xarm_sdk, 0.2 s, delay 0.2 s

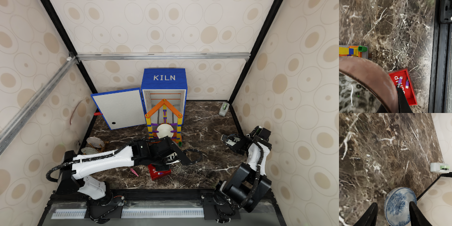R 262 -400 148, 59 24 -77, 79 -37 49, 44. L 134 -36 193, 23 -41 -88, -97 -5 -24, 9. Camera -145 -36 907, 64 0 -77, -1 -100 0
right.set_servo_cartesian([261.5, -400.2, 147.8, 147.3, -24.5, 79.5])
right.set_gripper_position(392)
left.set_servo_cartesian([134.1, -36.3, 192.9, -165.0, -24.2, -93.6])
left.set_gripper_position(84)

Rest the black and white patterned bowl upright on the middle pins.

right.set_servo_cartesian([258.4, -442.7, 124.2, 159.5, -20.6, 68.9])
right.set_gripper_position(283)
left.set_servo_cartesian([149.5, -6.8, 174.6, -159.0, -6.1, -94.5])
left.set_gripper_position(28)
